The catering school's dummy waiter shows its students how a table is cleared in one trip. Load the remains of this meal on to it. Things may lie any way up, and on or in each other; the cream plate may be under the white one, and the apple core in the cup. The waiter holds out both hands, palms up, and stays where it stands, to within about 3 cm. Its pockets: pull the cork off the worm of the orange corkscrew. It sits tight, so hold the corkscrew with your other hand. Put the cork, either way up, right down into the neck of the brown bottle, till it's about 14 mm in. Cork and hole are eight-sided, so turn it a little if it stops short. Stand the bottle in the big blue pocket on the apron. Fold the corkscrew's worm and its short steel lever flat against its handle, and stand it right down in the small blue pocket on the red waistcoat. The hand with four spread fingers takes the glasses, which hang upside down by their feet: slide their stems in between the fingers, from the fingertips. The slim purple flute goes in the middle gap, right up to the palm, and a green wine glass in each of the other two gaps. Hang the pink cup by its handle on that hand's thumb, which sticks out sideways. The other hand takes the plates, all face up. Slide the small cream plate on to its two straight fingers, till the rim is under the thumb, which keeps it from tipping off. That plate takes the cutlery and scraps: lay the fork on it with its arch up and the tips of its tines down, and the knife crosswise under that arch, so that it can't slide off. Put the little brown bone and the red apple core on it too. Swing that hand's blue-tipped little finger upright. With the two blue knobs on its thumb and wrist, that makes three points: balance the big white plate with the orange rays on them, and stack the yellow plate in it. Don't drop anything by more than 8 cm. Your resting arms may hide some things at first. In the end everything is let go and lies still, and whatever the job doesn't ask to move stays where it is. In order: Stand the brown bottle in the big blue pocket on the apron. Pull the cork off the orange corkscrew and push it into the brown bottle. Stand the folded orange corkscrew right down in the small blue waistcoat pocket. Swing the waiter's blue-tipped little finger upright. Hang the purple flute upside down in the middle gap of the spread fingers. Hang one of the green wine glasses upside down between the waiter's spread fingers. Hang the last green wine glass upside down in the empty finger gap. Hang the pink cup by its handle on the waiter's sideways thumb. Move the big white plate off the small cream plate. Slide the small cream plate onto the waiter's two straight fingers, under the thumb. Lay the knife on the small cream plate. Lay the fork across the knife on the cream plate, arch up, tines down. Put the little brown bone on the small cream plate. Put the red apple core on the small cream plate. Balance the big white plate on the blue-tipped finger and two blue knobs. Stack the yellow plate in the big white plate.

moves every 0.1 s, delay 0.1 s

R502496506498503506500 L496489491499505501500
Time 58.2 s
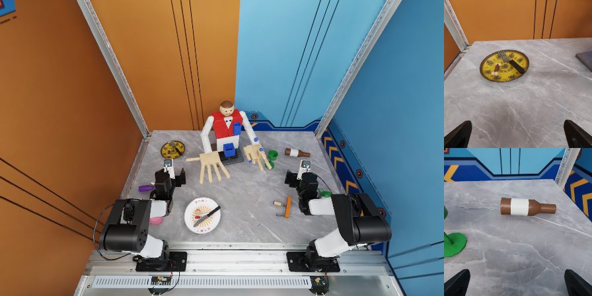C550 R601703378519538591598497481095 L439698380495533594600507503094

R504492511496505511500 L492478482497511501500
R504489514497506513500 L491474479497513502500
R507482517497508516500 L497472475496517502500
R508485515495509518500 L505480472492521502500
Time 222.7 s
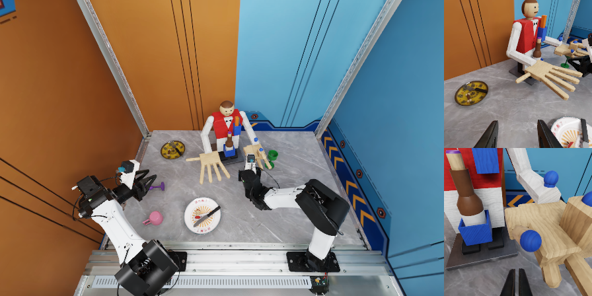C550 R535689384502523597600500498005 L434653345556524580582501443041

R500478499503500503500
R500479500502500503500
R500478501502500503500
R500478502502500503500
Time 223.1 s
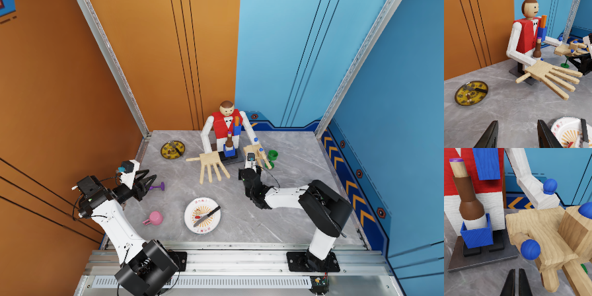C550 R535686384502523597600499498005 L434653345556524580582501443041

R500477503503500503500
R500478503503500503500
R500479502503500503500
R500478503503500503500
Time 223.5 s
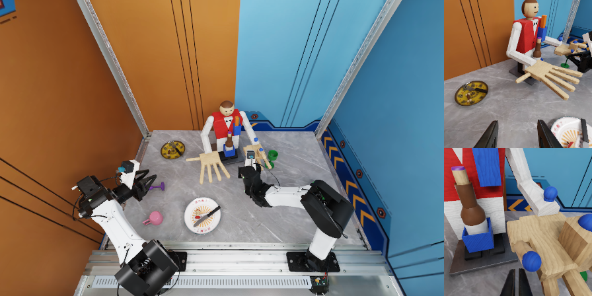C550 R534684385502523597600500498005 L434653345556524580582501443041

R500478504503500503500
R500478504503500503500
R500478505503501503500
R500477507503501503500
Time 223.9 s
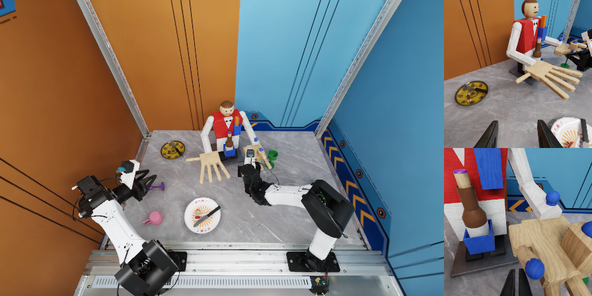C550 R534683386501524597600499499005 L434653345556524580582501443041

R501476508504501503500
R501477509504501504500
R501482508503501503500
R502486507502501502500
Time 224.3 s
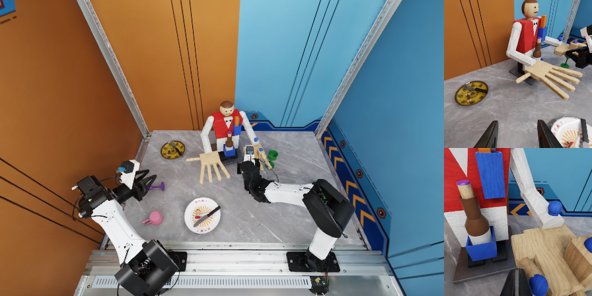C550 R533680388501523597600500499005 L434653345556524580582501443041

R501488508502501502500
R501492509
R501493508
R501496509
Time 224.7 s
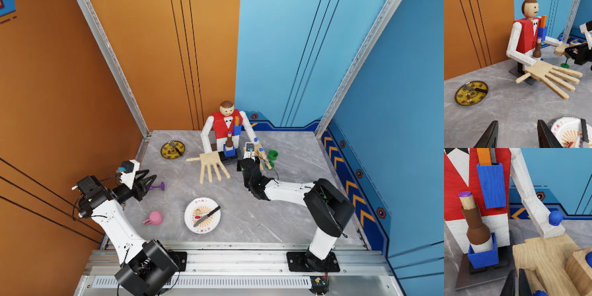C550 R532677390500521598600502500005 L434653345556524580582501443041

R501498509
R501498509
R501498506
R502499504
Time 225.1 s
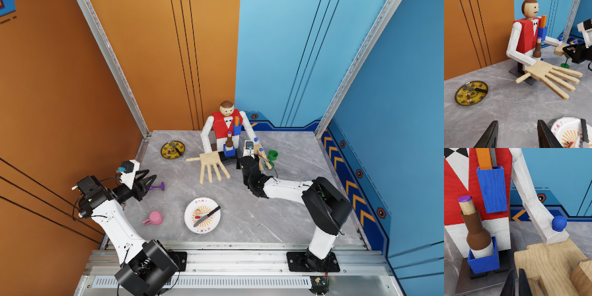C550 R532677393500521598600502500005 L434653345556524580582501443041

R503499502
R503499502
R503498502
R503499502
R503498502
R503498502
R503499502
R503499502
R503499502
R503499502
R503498502
R503498502
R503499501
R503499501
R503499501
R503499501
R503499501
R503499501
R503499501
R503499501
R503499501
R502499501
R502499501
R502497491
R502495483
R502494478
R502495478
